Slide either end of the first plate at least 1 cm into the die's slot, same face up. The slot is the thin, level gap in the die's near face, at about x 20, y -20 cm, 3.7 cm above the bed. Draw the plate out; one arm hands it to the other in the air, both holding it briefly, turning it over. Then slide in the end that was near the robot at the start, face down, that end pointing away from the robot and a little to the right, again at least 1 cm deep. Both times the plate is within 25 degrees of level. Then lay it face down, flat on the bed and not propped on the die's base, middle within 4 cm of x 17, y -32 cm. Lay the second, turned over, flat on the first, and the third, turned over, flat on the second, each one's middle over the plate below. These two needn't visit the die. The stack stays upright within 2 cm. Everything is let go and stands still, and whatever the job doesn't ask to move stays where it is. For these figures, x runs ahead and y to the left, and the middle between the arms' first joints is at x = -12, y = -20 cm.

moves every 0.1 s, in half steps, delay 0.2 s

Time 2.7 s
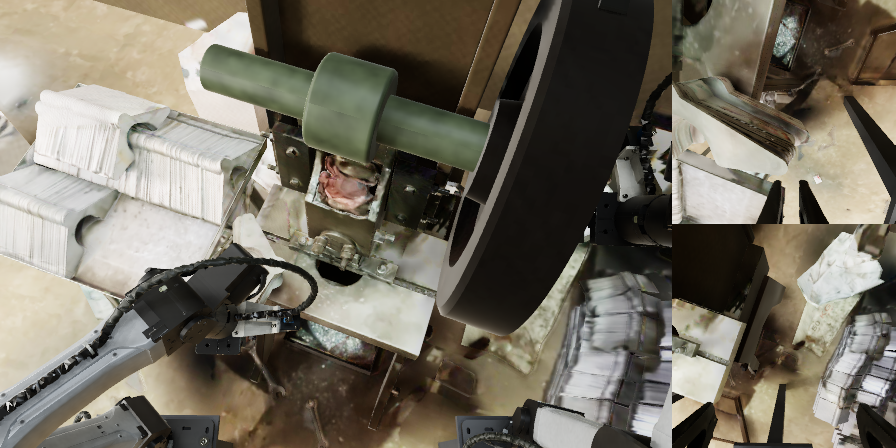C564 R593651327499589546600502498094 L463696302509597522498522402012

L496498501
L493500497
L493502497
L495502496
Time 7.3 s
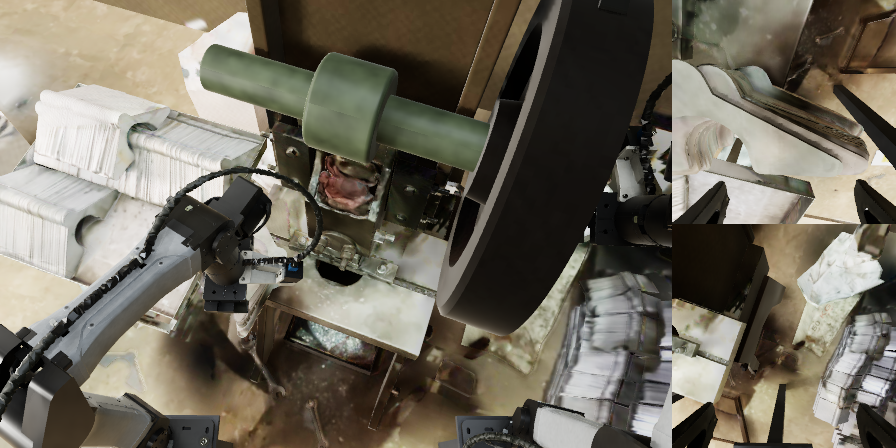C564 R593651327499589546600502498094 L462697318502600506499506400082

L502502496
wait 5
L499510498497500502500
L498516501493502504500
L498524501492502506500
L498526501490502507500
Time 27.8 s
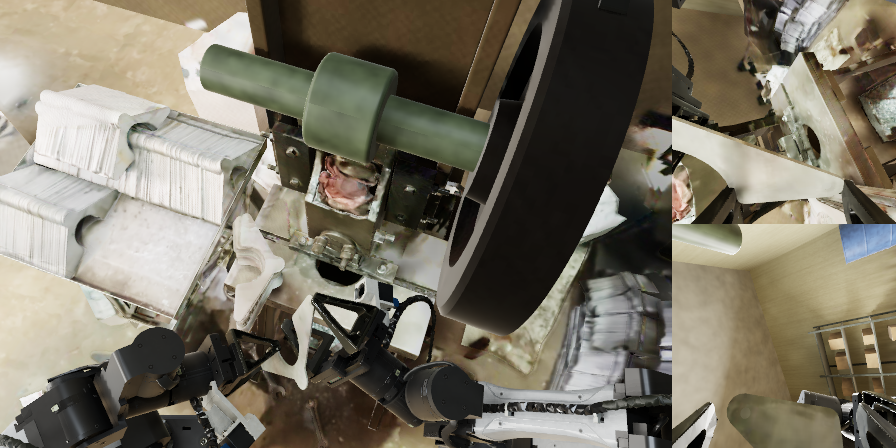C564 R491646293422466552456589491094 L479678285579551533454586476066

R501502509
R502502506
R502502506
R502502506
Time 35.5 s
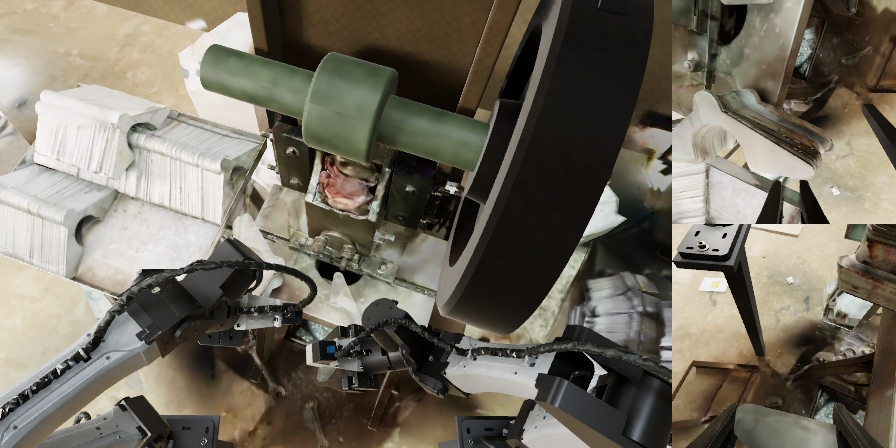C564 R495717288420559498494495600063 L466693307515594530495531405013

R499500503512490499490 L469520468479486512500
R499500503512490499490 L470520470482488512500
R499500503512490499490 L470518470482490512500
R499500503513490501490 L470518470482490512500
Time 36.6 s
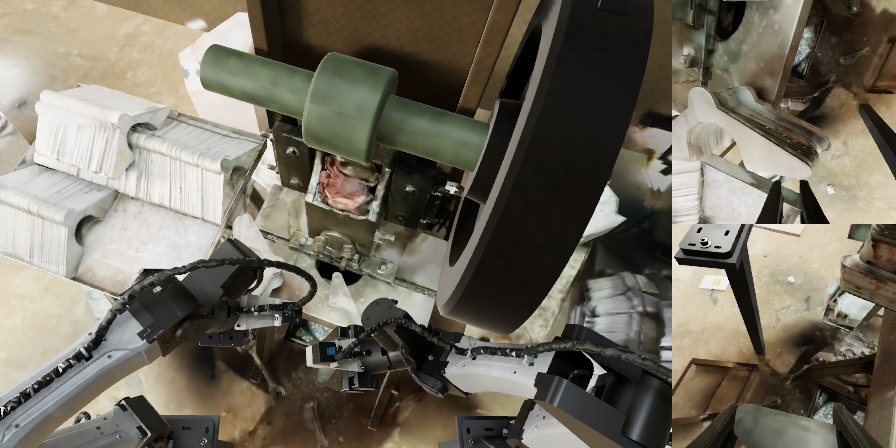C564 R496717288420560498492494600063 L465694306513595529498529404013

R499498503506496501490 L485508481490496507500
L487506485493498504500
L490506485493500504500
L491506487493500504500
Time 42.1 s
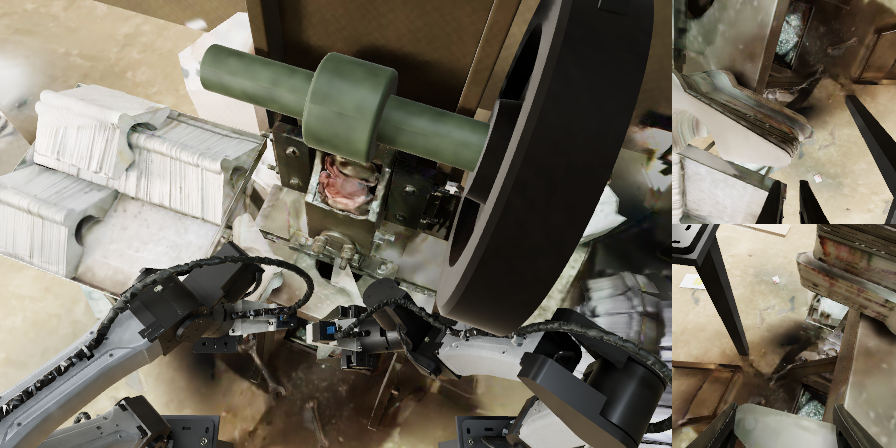C564 R495717298419559504497489599063 L462696303509597523499523403013

hold
R499500506
R500500507
R500500507
R501500504
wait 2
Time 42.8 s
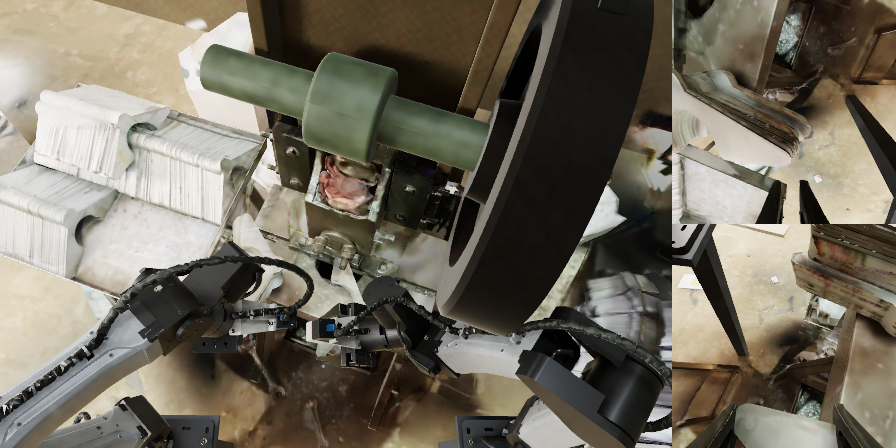C564 R495717299419559505498489599063 L462696303509597523499523403013

hold
R500500493
R501500487
R502500474499496498490
R504500463499492498490
R504498442499488498490
R509496427500484500490
R531484421507482503490
R551472425514482507490
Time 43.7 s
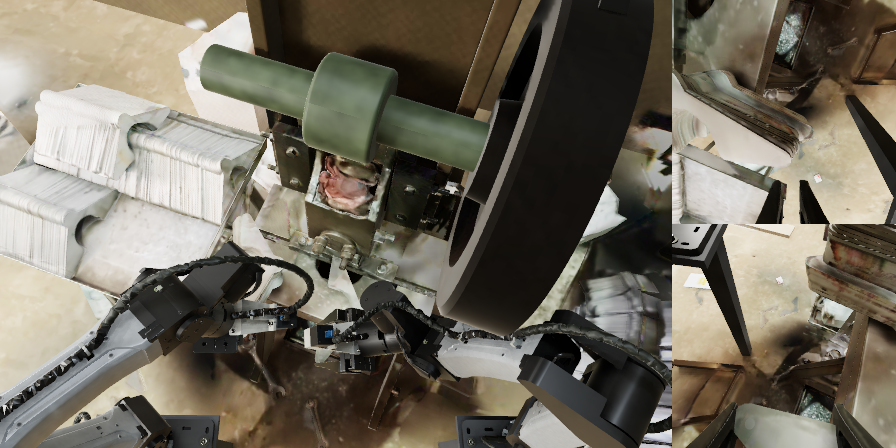C564 R494717295419559501494489599063 L462696303509597523499523403013

R588466463521496510490
R613466496526506509490
R626490543510526501490
R626512572492540491490
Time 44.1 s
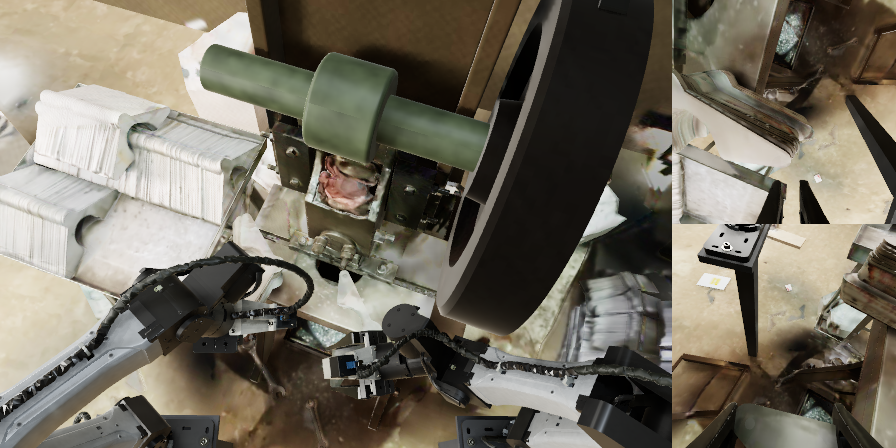C564 R503711286416554501489482598063 L462696303509597523499523403013

R603542571470534484490
R586560556456524481490
R555554545463508488490
R531540546478498496490
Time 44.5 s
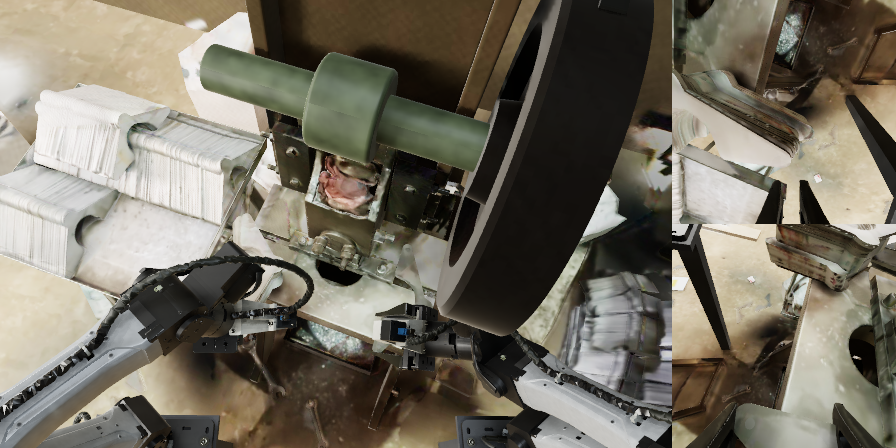C564 R522711301420556520514485598063 L462696303509597523499523403013

R514522532494490502490
R506514520499488503490
R501502504503488505490
R498498497503490505490
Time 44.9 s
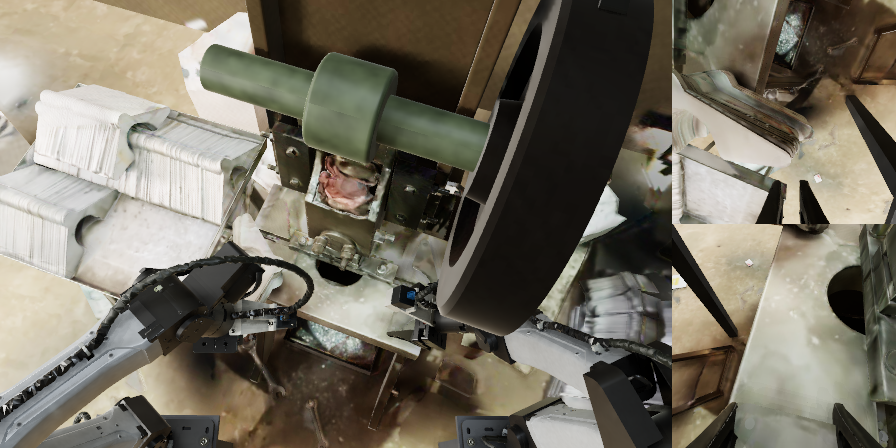C564 R529719311423562516519498598063 L462696303509597523499523403013

R497496492502492503490
R496496491501494502490
R497498492
R497498492
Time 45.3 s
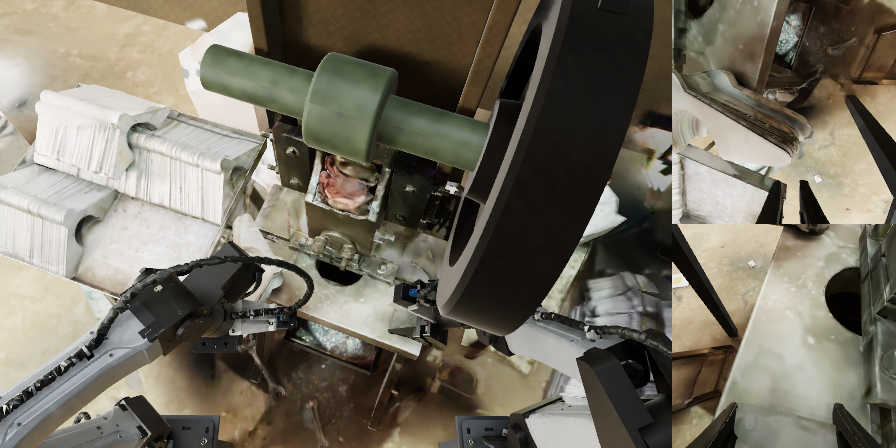C564 R529719312422561515516497599063 L462696303509597523499523403013

R497498492
R497498492
R497498492
R497498492
R497498492
R498498494
R499498496
hold
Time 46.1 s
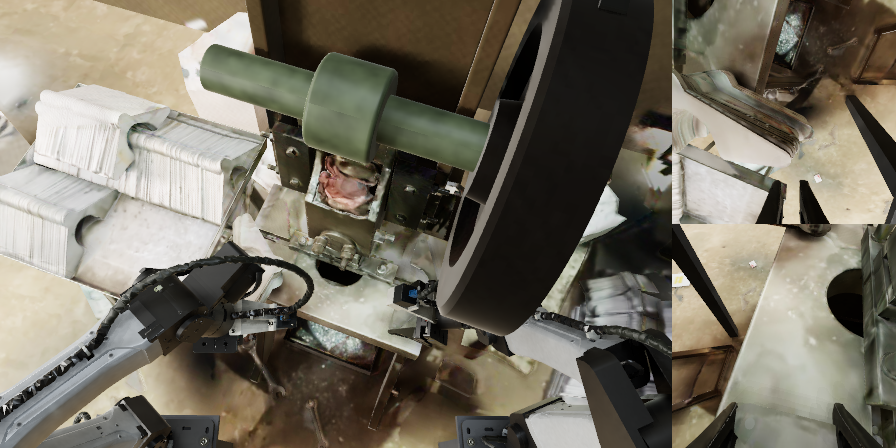C564 R529719311422561514516497599063 L462696303509597523499523403013

hold
hold
R493498507 L502516503493500507500
R486500514502500499490 L502530506486498512500
R480506523 L503544508481498518500
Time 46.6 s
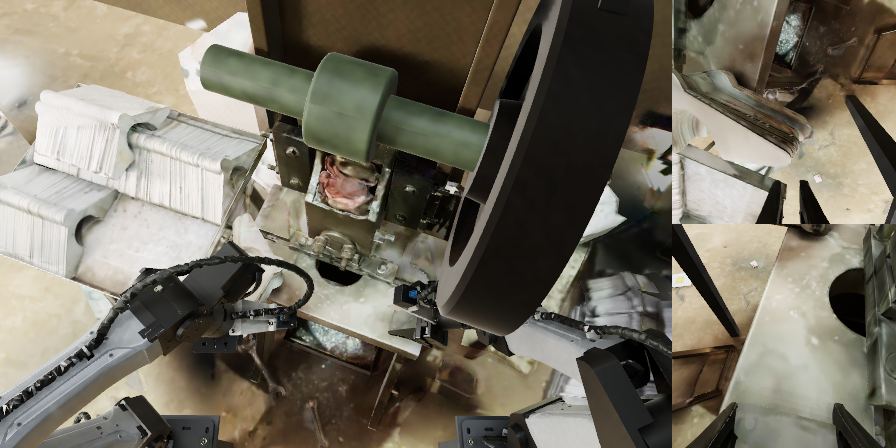C564 R529719311422561513515498599063 L462696303508597523499523403013

R473516525501500497490 L502544511481498518500
R483520521 L503526519486494512500
R492518517 L506510530492492506500
R499512513503506498490 L501510533493490504500
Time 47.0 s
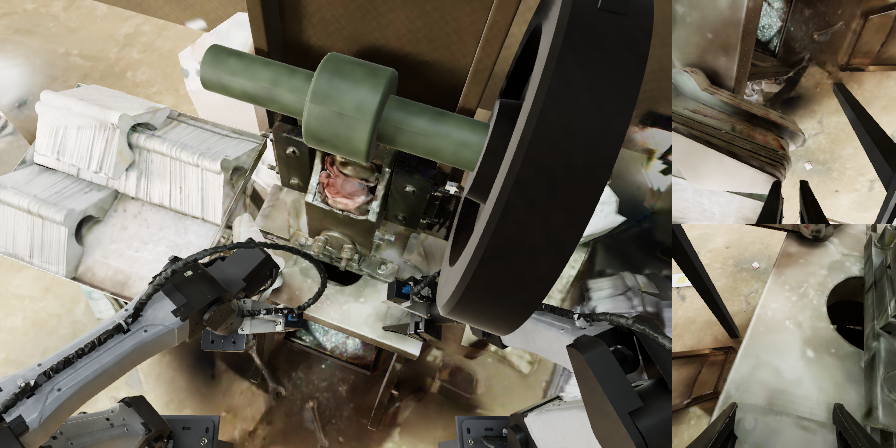C564 R526719313422561512513497599063 L462702303499599513498513401013

R499510510503506498490 L499512534496490505500
R501510509502506496519 L496508534498490504500
R503512505499504496519 L497506536499490503500
R504514502499504496513 L495490532502492499500
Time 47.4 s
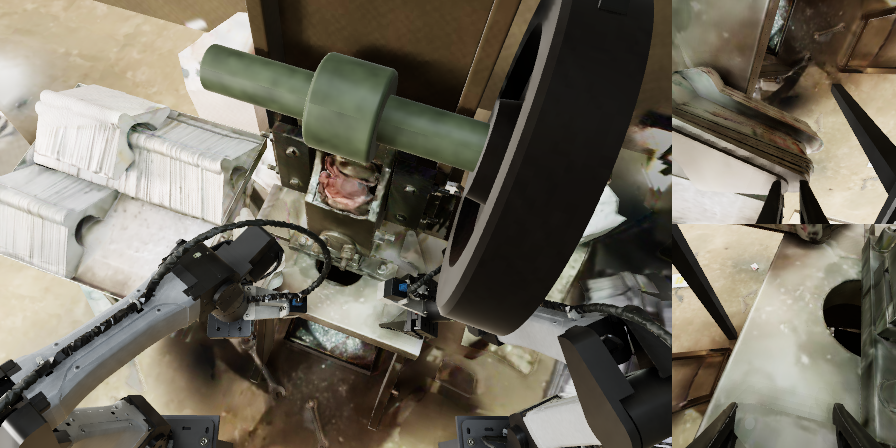C564 R524719315421560513513495599067 L463702307498599511503511401013

R504516499498504494500 L496472527506496494500
R508508494497504495500 L495468532492504496540
R512500489497504495500 L498466540481510496540
R510490464497504495500 L498482537482512498540
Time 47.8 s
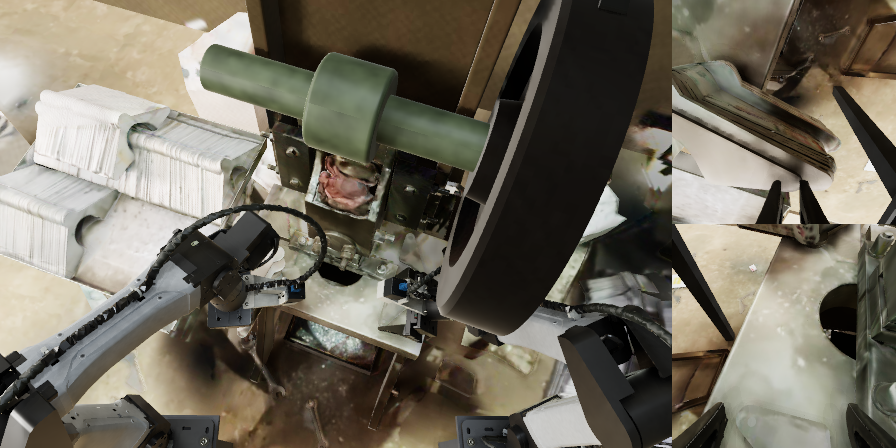C564 R524719315421560513513495599080 L462701311499599511507511401022

R506480441497504495500 L496506519487514499530
R503492426493506493500 L495512496490514499520
R504508427487508492500 L497508495493510500506
R510526454485510488500 L496508493494506502500
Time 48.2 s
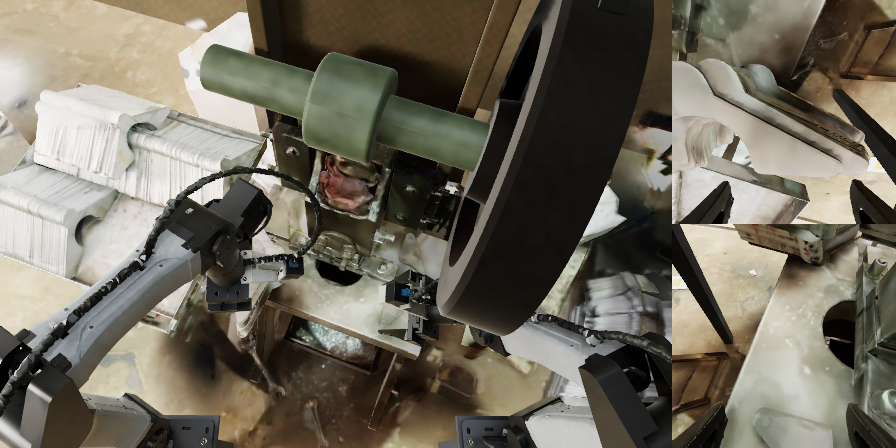C564 R523713311419557515511490599080 L462698318502600508506508400079

R515532476485512488500 L497508495494504502500
R515532490487512487500 L495508496494504502500
R515530490488510489500 L495506496494504502500
R513528491489508491500 L494508494494504502500
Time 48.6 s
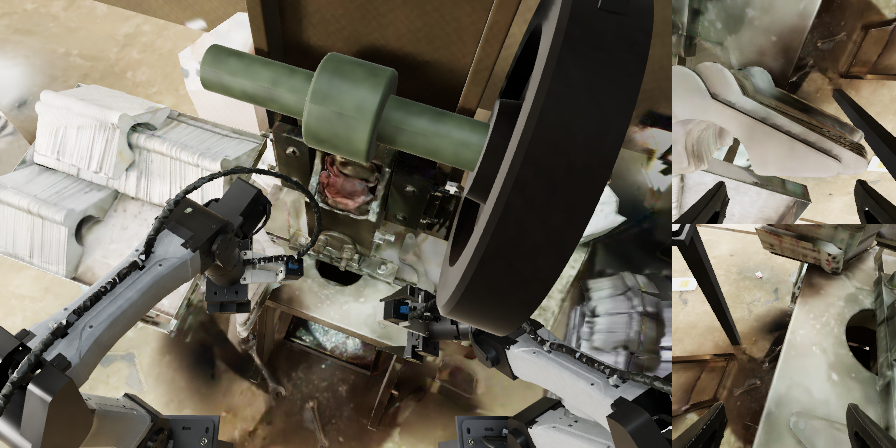C564 R522712305419558514511491599080 L462698318503600507504507400082

R513526491492508491500 L494508494494504502500
R512526492492508491500 L495508496494504502500
R512526492492508491500 L495506496494504502500
R512524492493508493500 L494508494494502502500
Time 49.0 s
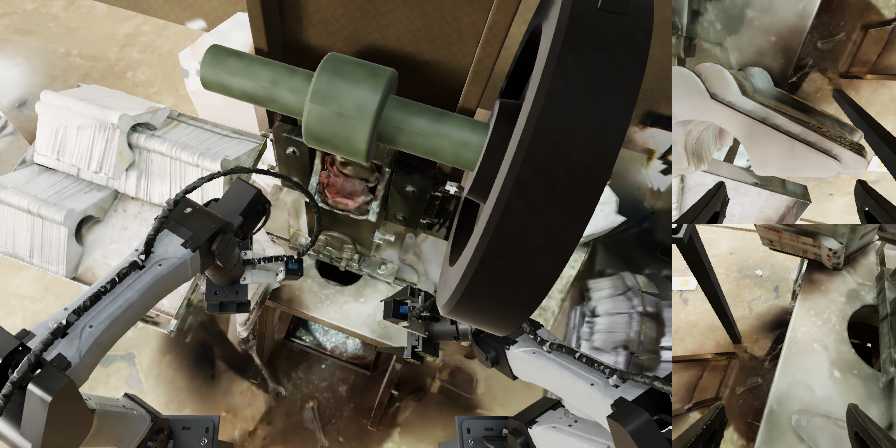C564 R523712305420559514511492599080 L462698318503600507503507400082

R512524492493508493500 L495506496495502503500
R512524492493508493500 L495508496495502503500
R512524492493508493500 L495506496495502503500
R512524492493506493500 L495506496495502503500
R512524492493506493500 L495508496495502503500
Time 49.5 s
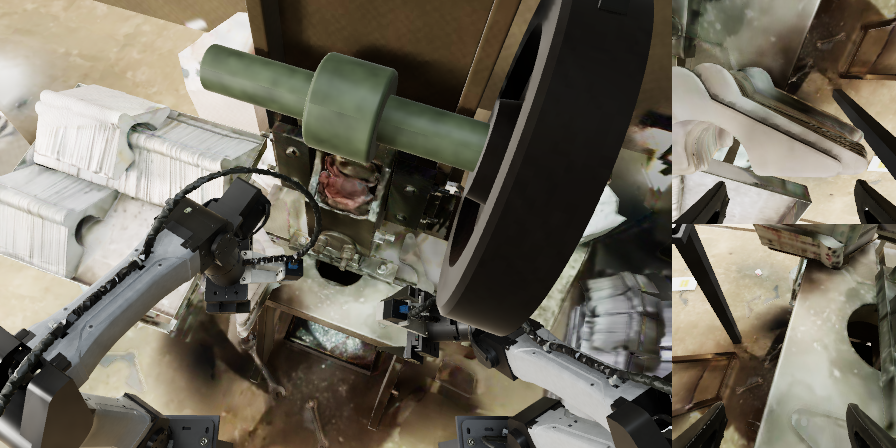C564 R523712304420559514512493599080 L462698318503600507503507400082

R512524492493506493500 L495506496495502503500
R512524492493506493500 L495514496493500504500
R512524492493506493500 L495522496492496506500
R512524492493506493500 L495530496488496508500
R512522492493506493500 L496536498487496509500
R508518494494506494500 L496534498487498509500
R505512497497504495500 L497528499488498508500
R503508498 L496520498492498506500
R502506499 L497514499495498503500
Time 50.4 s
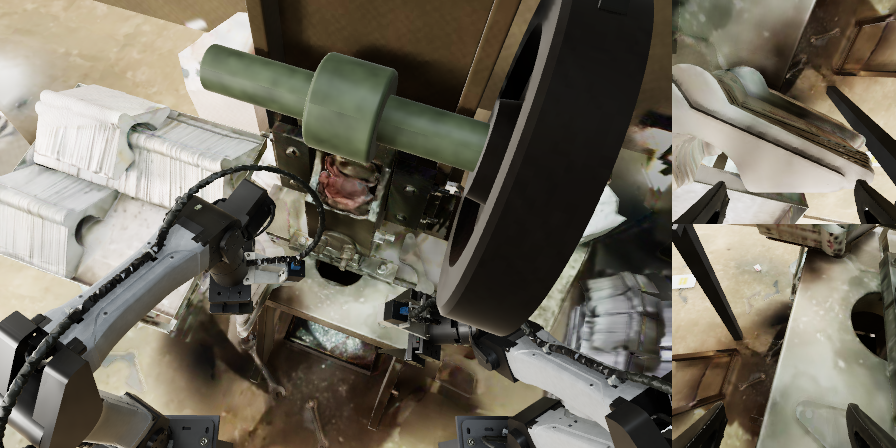C564 R524714304422561514514495599080 L462701317500600502504502400082

R501506497 L497510499
R501506497 L497510499
R501504497 L497510499
R501504497 L497510499
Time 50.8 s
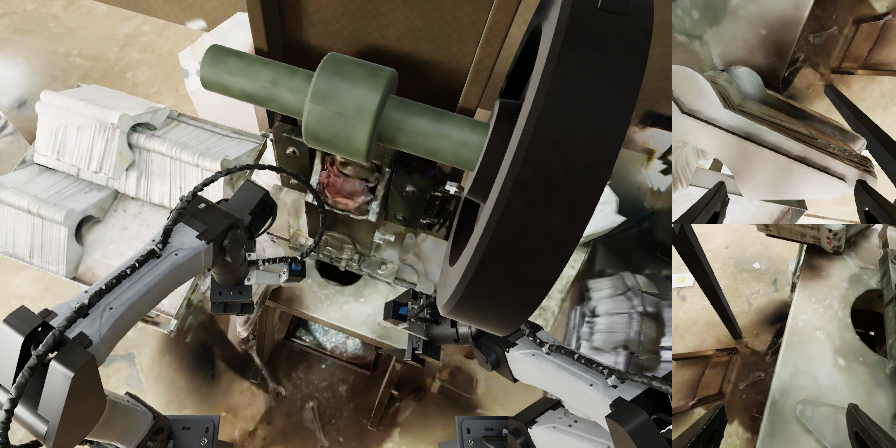C564 R524715304423561515515495599080 L462702317499600501505501400082

R501504497 L497510499
R501504497 L497510499
R501504497 L497508499
R501504497 L497508499
R501504497 L497508499
R502504499 L497508499
R502504499 L497508499
R502504499 L497506499
L497504499
L499504498497500502493
L499504498497500502493
L498504501498500501486
L498502504499500503486
L497502507501500502486
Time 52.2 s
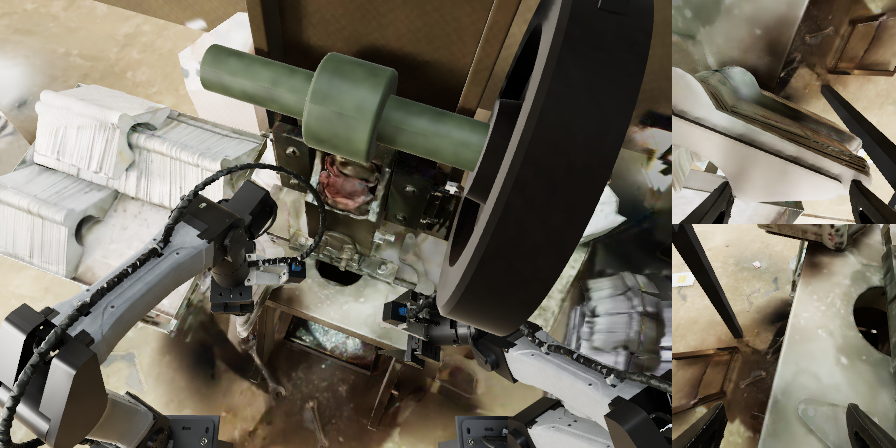C564 R524715304423562514515495599080 L462703316500600498505498400073

L497502509504500502486
L497502509504500502493
L497502509504500502493
R493496497498506504509 L497492509504500502493
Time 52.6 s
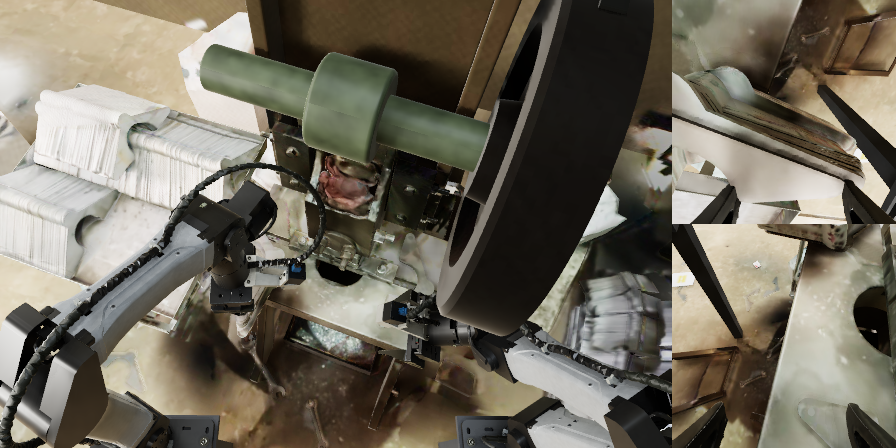C564 R524715304423562514515495599080 L462703316500600497505497400066

R486492497494514506509 L497482509
R465472495489530519505 L498456504509504499490
R447446500486546533500 L499430498514506493490
R433416504477560552500 L502404470532520476490
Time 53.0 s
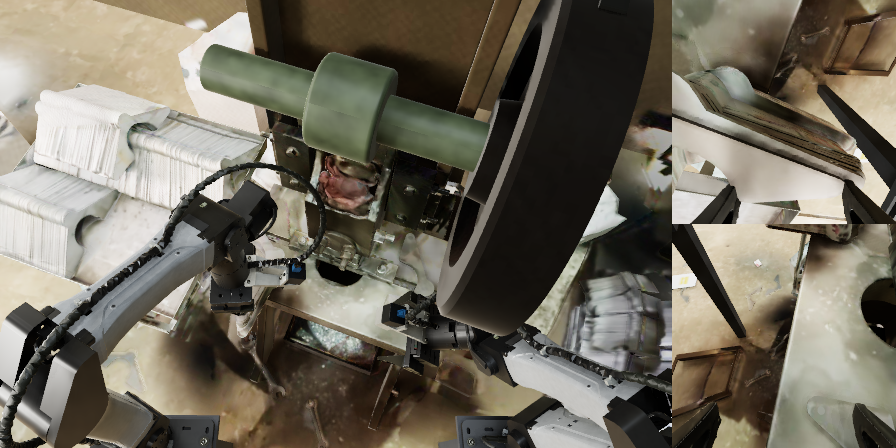C564 R523717301424563514518499598089 L462703316499600497505497400066

R428394515466570564500 L504386445551534461490
R432378521450576579500 L514386423568552447490
R438368522440578591500 L528400423576564444490
R455366516430574600500 L546410435580572444490
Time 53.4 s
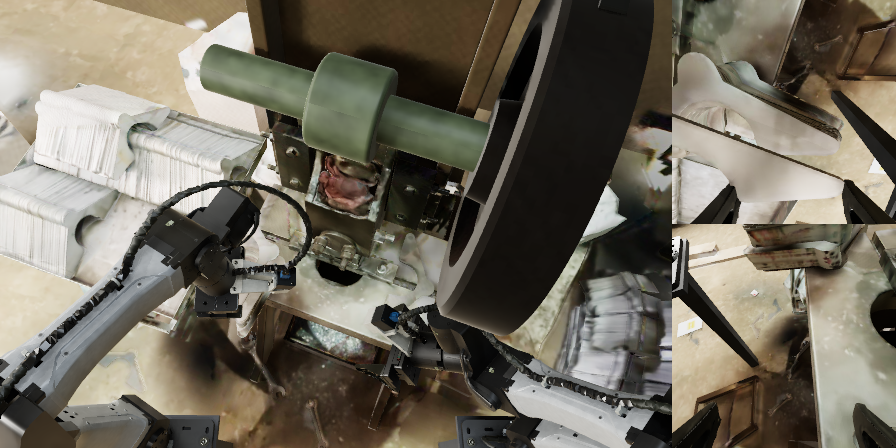C564 R514710297418552524538518591089 L460692311509599513499513401066

R466360511424568609500 L558408447585574443490
R481348511419560617500 L569406452587576444490
R488340508417552623500 L574404448590578444490
R489324502417540628500 L584424446587582451490
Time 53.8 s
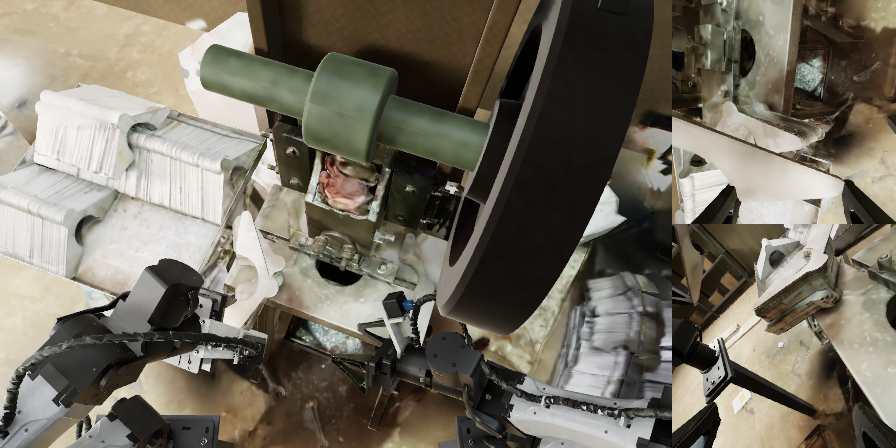C564 R506697294412530537547562563089 L463682297542582539478551417066

R489312498417528631500 L591444446584584456490
R482300495422516627500 L583460459570570465490
R476288492426508627500 L571458469559556470490
R479314495442504607500 L550442485546536472490
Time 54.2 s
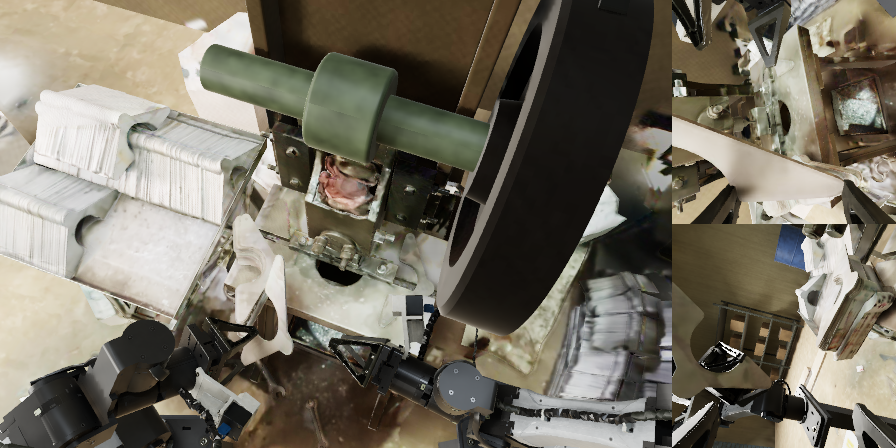C564 R502679291411501546513597522089 L473681287571558539462579452066

R492356498455500583500 L534434494534522472490
R506406506472502555500 L519446499524514482490
R510438508485504534500 L509466496515510490490
R509456503494504523500 L508470494512508492490
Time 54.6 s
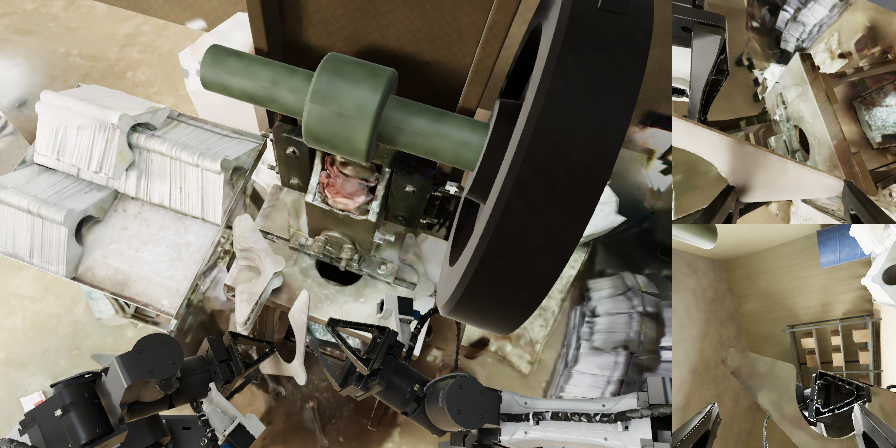C564 R497658289417477551470595494089 L478682285579550534459586470066

R507460503498502518500 L507470496509506492490
R504462499500502514500 L508470497509506492490
R504462499502502513500 L506466498511506491490
R504462499502502513500 L508464497512506489490
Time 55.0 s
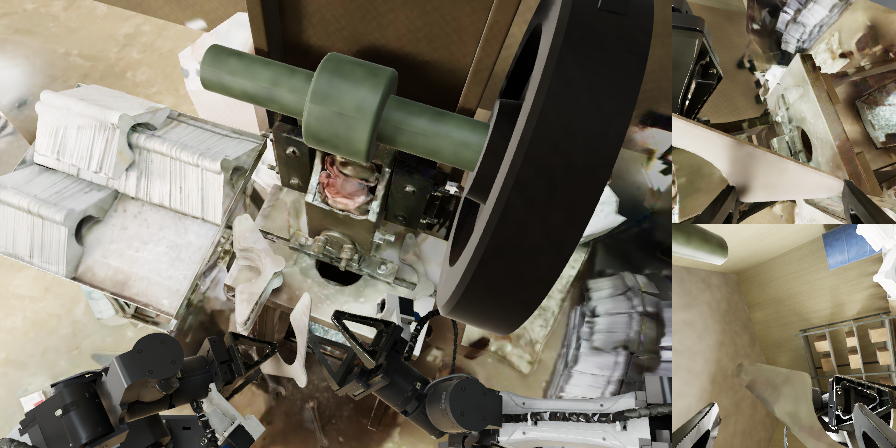C564 R498656290420474553463592490089 L478682285579551533457586471066

R504462499502500513500 L508464497511506488490
R504462499502500513500 L508462497511506488490
R503462498502500513500 L508462497511506488490
R503462498503500512500 L508462497511506488490
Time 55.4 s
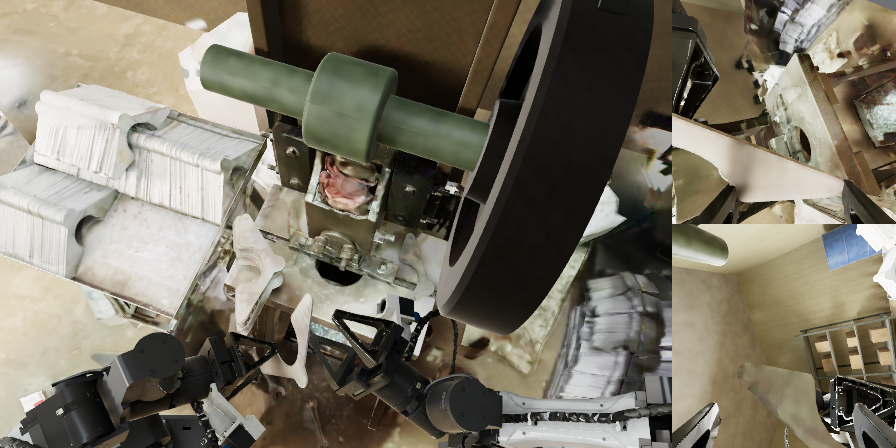C564 R498656290420474554463592489089 L478682285579551533457585472066

R503462498503500512500 L508462497511506488490
R504462499503500512500 L508462497511506488490
R503462498503500512500 L508462497510506486490
R503462498503500512500 L508462497508504487490
R495460503503500512500 L508462497508504487490
R488456508502500513500 L508462497510504486490
R472448516502498513500 L508462497510504486490
R461444521503496515500 L508462497508504487490
R463448520502496513500 L508462497508504487490
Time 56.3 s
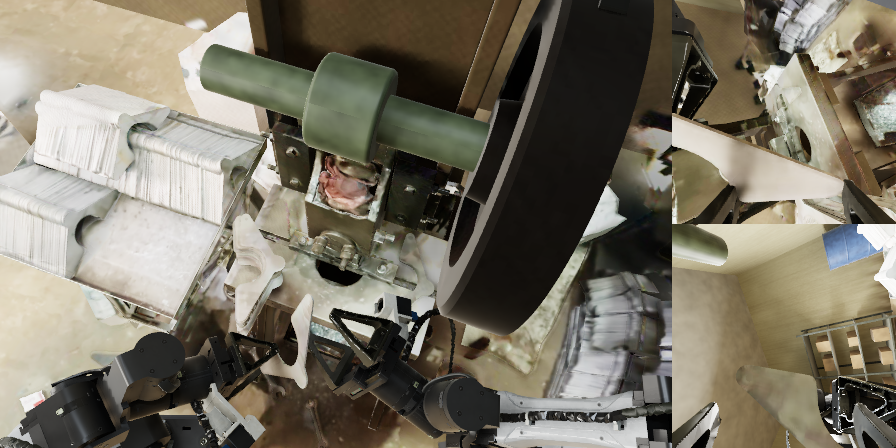C564 R497655290420474554462592489089 L478682285579551533456586472066

R468456514502496511500 L508462497510504486490
R483460504502496511500 L508462497508504487490
R492466503504496509500 L508462497508504487490
R496472501503498508500 L507462500508504487490
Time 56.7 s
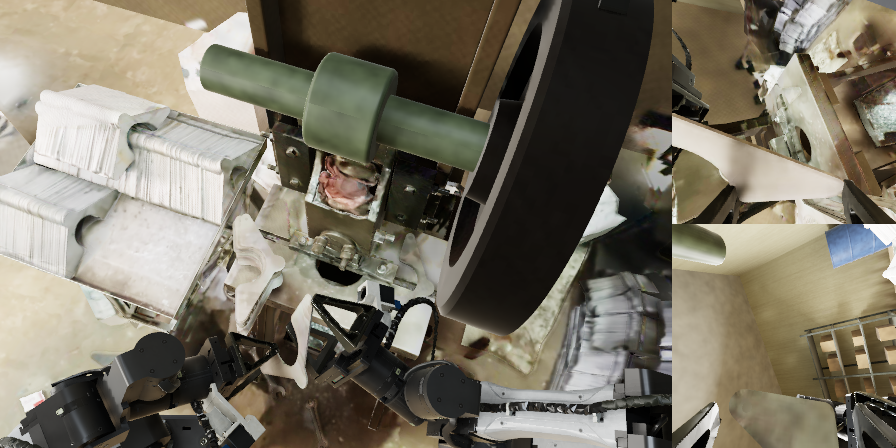C564 R491652294420472554460591488089 L478682285579551533456586472066

R497474499503498508500 L508462497508504487490
R497472499503498508500 L508462497508504487490
R497472499503498508500 L508462497510504486490
R497472499503498508500 L508462497510504486490
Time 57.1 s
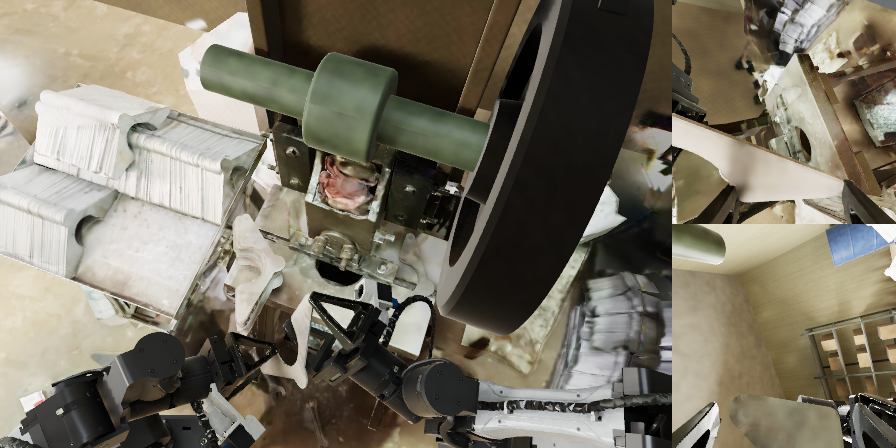C564 R491651294420472553460591487089 L478683285579551533456586472066

R497472499506498508500 L508462497508504487490
R499472498506500508500 L508462497510504486490
R500472500506500508500 L508462497510504486490
R502466499504500509500 L508462497510504486490
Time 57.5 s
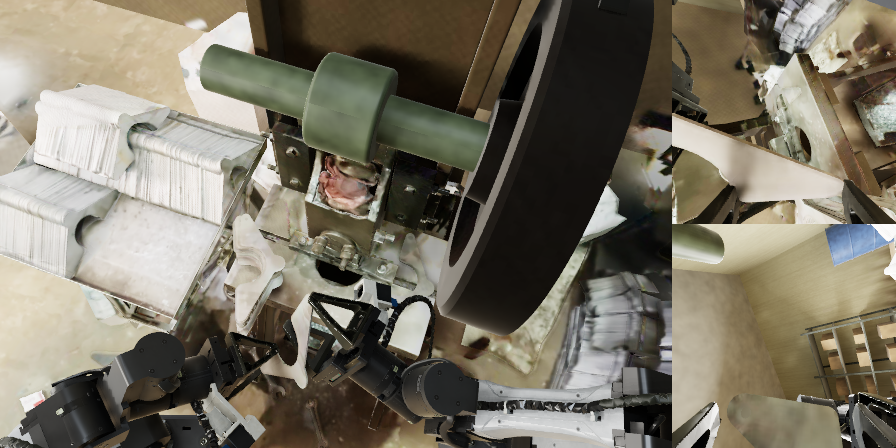C564 R490652294420473553460591486089 L478683285579551533456586472066

R502466499504500509500 L507462500510504486490
R502466499504500509500 L507462500510504486490
R503466501504500509500 L506464498509504489490
R503466501504500509500 L508464497509504489490
R502468499504500509500 L508464497509504489490
R502472499506500508500 L507464500509504489490
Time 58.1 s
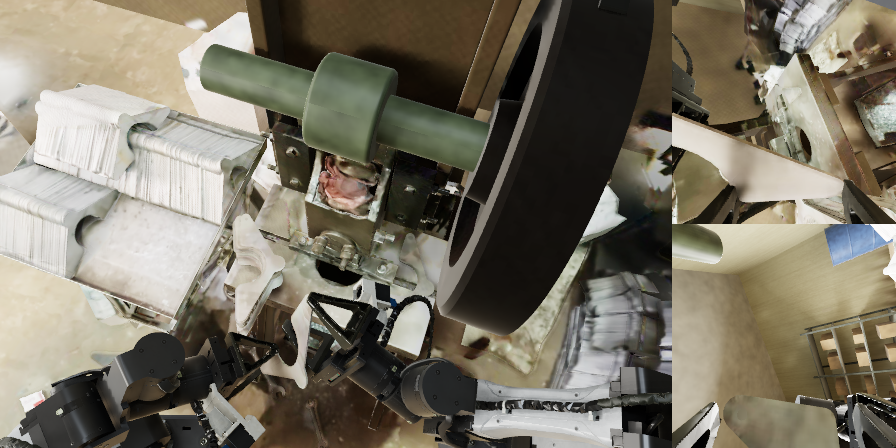C564 R490651294420472553460591487089 L478682285579551533456586472066

R503472501506500508500 L507464500509504489490
R503476501504500509500 L507464500509504489490
R502480503504500509500 L508464497509504489490
R502484506504500509500 L508464497509504489490
R502488506503500508500 L507464500508504487490
R502486503503500508500 L506464501508502487490
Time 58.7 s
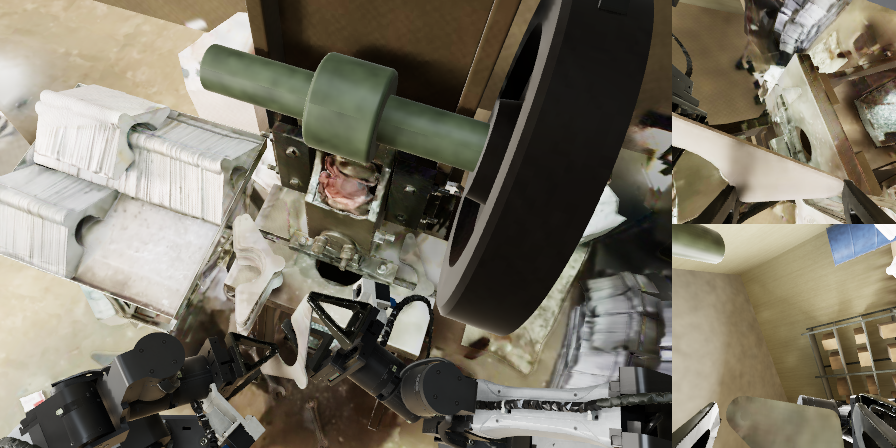C564 R490651294420472553459590487089 L478682285579551533456586472066

R504484499503498508500 L507464500509502489490
R504484499503498508500 L507464500509502489490
R503486501503500508500 L506466501509502489490
R503486501502500506500 L507466503509502489490
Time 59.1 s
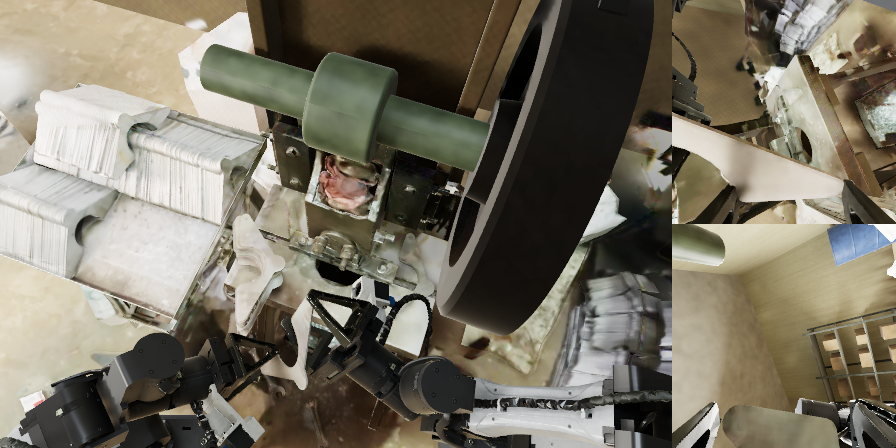C564 R490651295420471553458590487089 L478682284580551533456586473066

R503488501503500505500 L507466503509502489490
R504486499503500505500 L506466501509502489490
R504486499503500505500 L506466501509502489490
R504486499 L506466501508502487490
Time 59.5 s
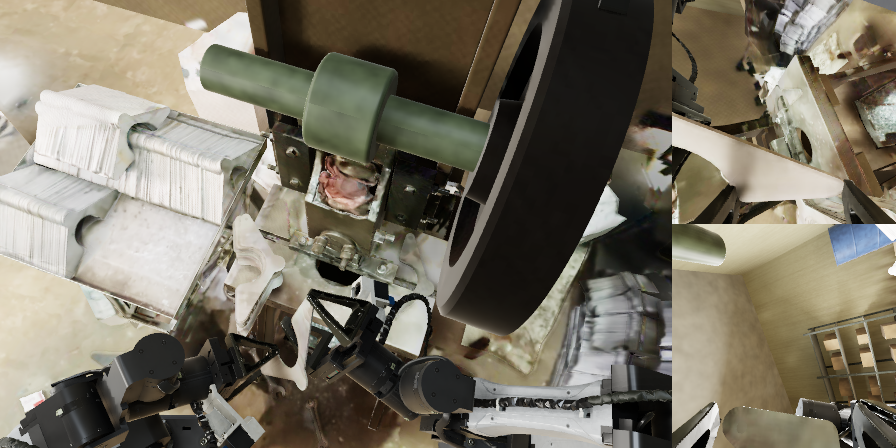C564 R490651295421471553458590487089 L478682284580551533456586473066

R504486499 L507466503509502489490
R504486499 L506466501509502489490
R504486499503500505500 L507466500508502490490
R504486499503500505500 L506466501508502490490
R504488499503500505493 L507466503508502490490
R503490501502500503493 L507466503508502490490
R502492499502500503486 L507466500508502490490
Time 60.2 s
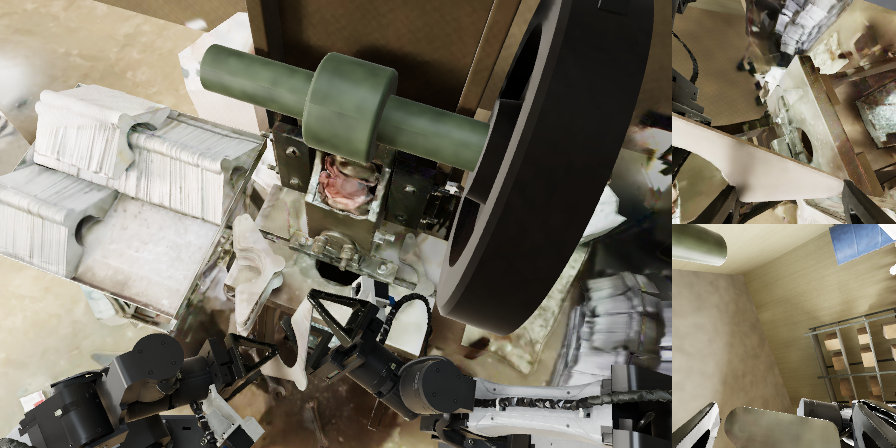C564 R490651295421470553457589487088 L478682284580551533457586473066

R500496500501500502486 L507466500508502490490
R500494500501500502486 L506468501508502490490
R500494500501500502486 L504472502506502491490
R499496498501498502486 L504472502506502491490
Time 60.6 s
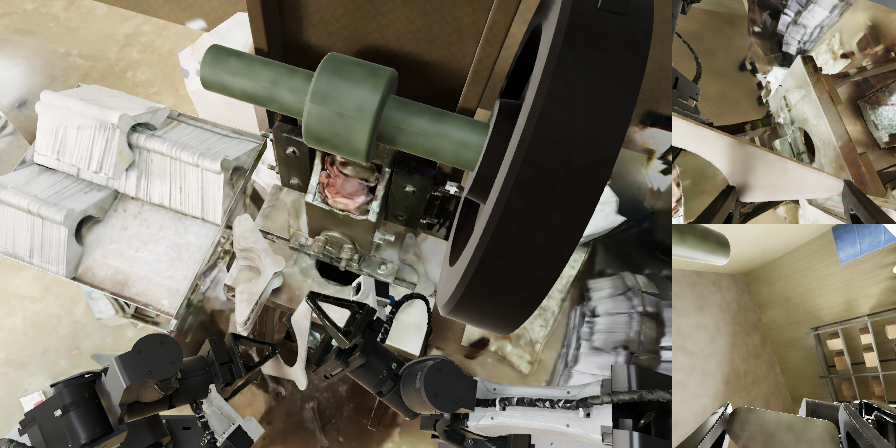C564 R490650295421469553457589488070 L479681284580550533457586473066

R499496496498496504486 L506470501509502492490
R499494496496496505486 L506470501511502491490
R499494496496496505493 L506470501511502491490
R499494496496496505493 L505470504511502491490
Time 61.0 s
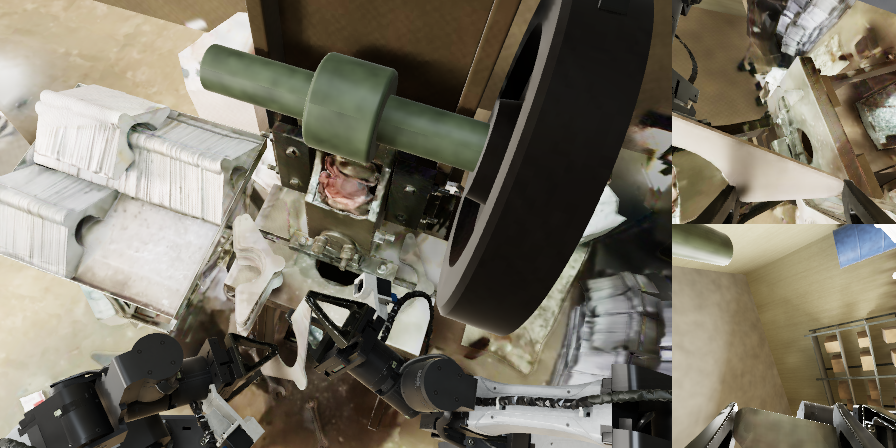C564 R490650296421469554458590490064 L479682284580550532457586472066

R499494496496496505493 L505470504511502491490
R499494496496496505490 L505470504511502491490
R499494496496496505490 L506470501511502491490
R499496496496496505490 L506470501511502491490
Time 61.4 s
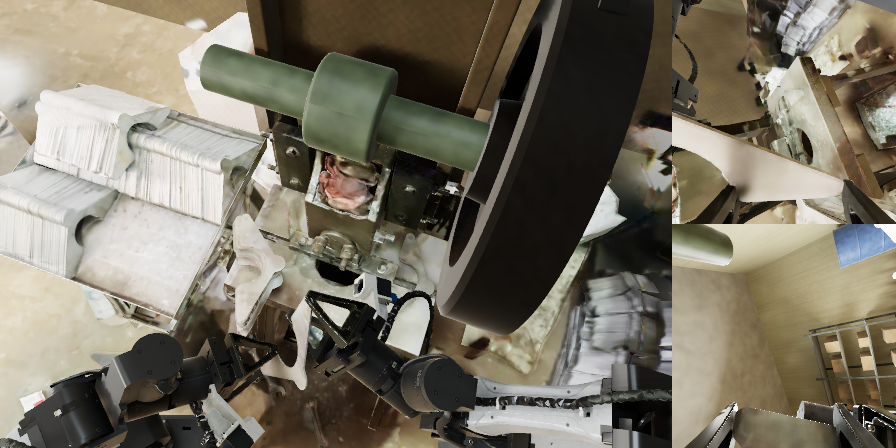C564 R490650296421469554458590490064 L479682284580550532457586472066

R499494496496496505490 L505470504511502491490
R501494497496498505490 L505470504511502491490
R501496497496498505490 L505470504511502491490
R501494497496498505490 L506470501511502491490
R501494497496498505490 L506470501511502491490
R501496497496498505490 L507470503511502491490
R501496497496498505490 L505470504511502491490
R501494497496496505490 L505470504511502491490
R501494497496498505490 L505470504511502491490
R499496498496498505490 L506470501511502491490
R501496497496498505490 L506470501511502491524
R501494497496496505490 L505470504511502491524
R501494497 L505472504509502492516
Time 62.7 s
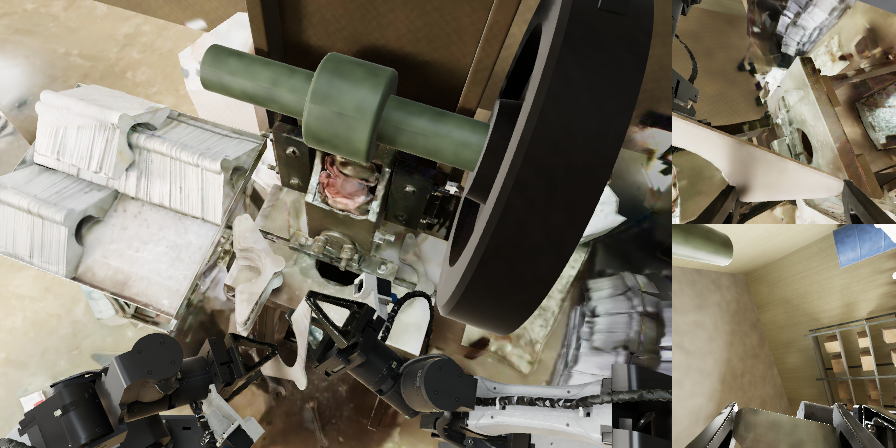C564 R490650296422469554458590490064 L479681284580550532458586472069

R501496497 L501482502505500497500
R501496497 L502486499
R502496499 L502488499
R502496499 L491484497
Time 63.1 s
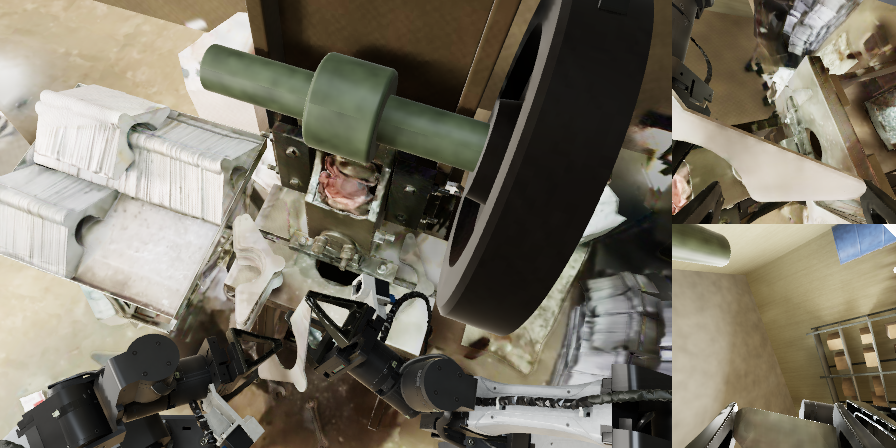C564 R490650296421469553456589487064 L479679285582547533460588475088

R502496499 L481478493
R502496499 L461474488496496501500
L446470484489494502500
R502504489511500491490 L447492492467478512500
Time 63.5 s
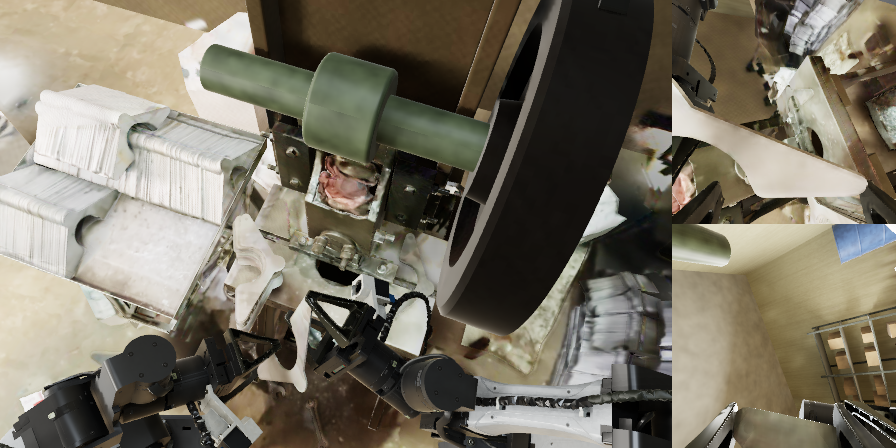C564 R490650295421468553455588487064 L477677284582546534460588475088

R506510477518498483490 L457524493443468523500
R513530455537494465490 L467562501422452535493
R521544435556488450490 L466580513412436542493
R523566437570488436490 L458580521416420547486
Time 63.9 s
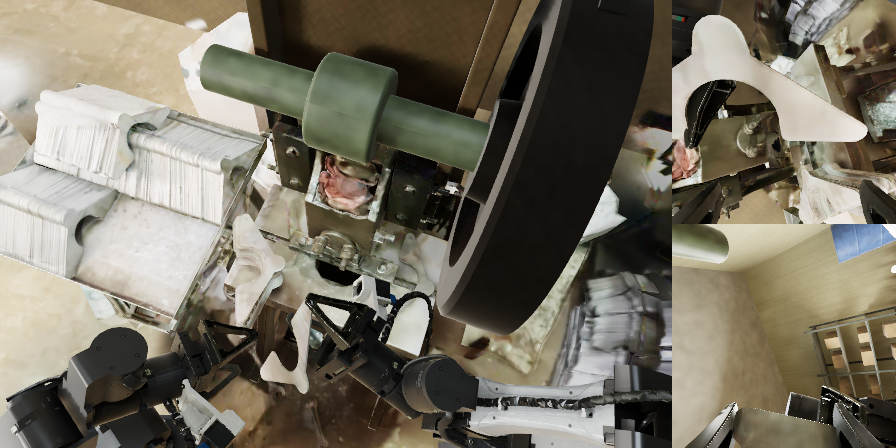C564 R491651294419470551459591489064 L472673285577552538462584461087

R519580446580490429490 L451572523425410550486
R514600471585496422490 L450564529440408550486
R514614493586500416490 L447562536451408552486
R521620517586502413490 L450558551464418546486
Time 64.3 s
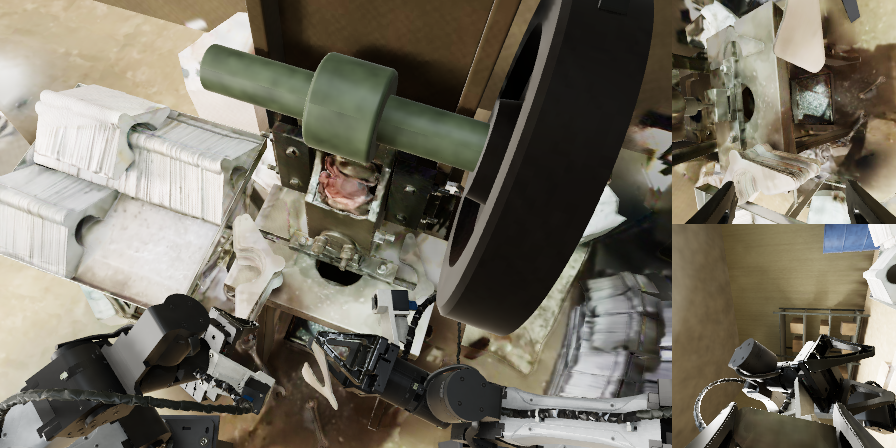C564 R495659286410480538485598515064 L470684290549581531467550420068

R527622530586502413490 L456552563471430539486
R538624539585498412490 L463538556480446528486
R547626541583494408490 L471522543489462519486
R557622539581484409490 L483506521495480511486
